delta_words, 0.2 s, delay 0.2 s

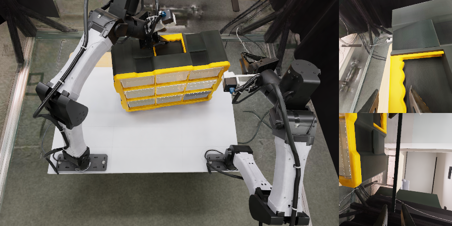R 247 528 374, -38 28 88, -8 -96 27, 16. L 15 613 516, 76 59 28, 17 24 -95, 39. Camera 934, 5 93 35, 100 -5 0

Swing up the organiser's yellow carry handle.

R right 2 down 5 away 3 tipnear 1 tipright 1 L right 5 down 8 near 3 tipnear 1 open 1
